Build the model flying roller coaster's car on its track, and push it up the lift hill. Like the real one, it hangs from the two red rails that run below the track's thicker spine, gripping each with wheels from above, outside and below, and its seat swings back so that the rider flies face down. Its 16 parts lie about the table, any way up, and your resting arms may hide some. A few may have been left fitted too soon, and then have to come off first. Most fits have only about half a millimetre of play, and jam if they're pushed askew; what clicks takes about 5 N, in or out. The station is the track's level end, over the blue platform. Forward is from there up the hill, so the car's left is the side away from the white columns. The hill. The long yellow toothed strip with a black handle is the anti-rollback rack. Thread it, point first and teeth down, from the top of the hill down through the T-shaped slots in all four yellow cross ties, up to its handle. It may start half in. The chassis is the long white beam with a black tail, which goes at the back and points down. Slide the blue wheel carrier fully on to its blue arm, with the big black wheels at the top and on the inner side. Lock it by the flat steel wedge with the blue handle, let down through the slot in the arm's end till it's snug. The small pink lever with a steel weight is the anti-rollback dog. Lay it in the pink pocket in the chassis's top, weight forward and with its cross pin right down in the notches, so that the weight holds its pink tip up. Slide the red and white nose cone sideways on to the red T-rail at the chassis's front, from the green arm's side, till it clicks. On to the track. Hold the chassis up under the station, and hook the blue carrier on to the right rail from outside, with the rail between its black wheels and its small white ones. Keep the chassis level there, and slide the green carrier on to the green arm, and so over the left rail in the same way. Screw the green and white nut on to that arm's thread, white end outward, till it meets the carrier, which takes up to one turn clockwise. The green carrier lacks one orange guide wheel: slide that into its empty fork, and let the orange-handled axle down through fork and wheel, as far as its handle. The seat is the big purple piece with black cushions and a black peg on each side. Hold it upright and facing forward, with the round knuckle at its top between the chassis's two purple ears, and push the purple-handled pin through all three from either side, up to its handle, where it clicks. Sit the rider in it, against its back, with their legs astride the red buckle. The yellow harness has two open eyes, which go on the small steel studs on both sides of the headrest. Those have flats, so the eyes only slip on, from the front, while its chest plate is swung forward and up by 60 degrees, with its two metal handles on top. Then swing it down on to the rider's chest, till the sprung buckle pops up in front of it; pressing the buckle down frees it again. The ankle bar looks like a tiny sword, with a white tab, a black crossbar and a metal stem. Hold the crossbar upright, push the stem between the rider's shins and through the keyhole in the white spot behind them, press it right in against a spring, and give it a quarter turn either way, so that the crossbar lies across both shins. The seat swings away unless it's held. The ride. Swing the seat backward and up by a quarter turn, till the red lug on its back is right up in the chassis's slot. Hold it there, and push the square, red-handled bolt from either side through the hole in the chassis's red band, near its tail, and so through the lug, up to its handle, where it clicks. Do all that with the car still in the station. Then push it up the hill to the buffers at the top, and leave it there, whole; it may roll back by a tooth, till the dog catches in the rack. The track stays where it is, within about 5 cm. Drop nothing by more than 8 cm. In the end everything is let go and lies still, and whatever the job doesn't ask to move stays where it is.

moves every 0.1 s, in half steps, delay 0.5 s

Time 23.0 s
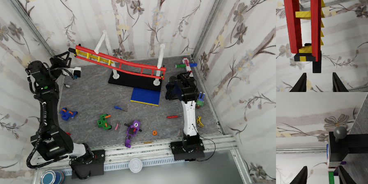C560 R589721410582499557499600504049 L403642387534507594476597502042

R496524502490500499500 L492484501506496501500
R496522502490500497500 L494492501
R496522502490500497500 L496500502
R496522502490500497500
R496522502490500497500
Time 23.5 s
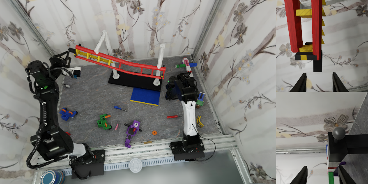C560 R590721410583499556499600504049 L403640387532506594475597503042

R496522502490500497500
R496522502490500497500 L498504502
R496518500492500497500 L498504502
R496512500492500497500 L498504502
R498504500 L498504500
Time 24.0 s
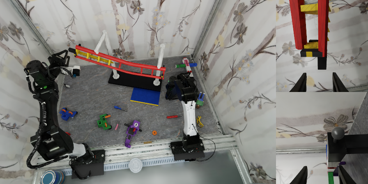C560 R590722410583499556499600504049 L402639388531504595475597504042

L498504500
L498504500
L500506502
L500506502
L500504502
